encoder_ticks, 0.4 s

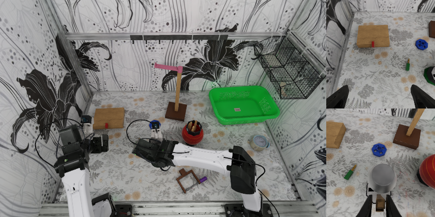R joints 70 115 98 -48 44 56, 268 96 168, 76 5 -65, 7 -100 1, 22. L joints 22 48 54 -51 17 15, 245 357 240, 74 0 -67, 0 -100 0, 91. Camera -143 68 919, 63 0 -78, -1 -100 0
2843,3355,3166,1500,2552,2682,22,2296,2599,2660,1470,2247,2219,91

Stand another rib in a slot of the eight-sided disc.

2859,3344,3187,1447,2560,2709,23,2296,2599,2660,1470,2247,2219,91
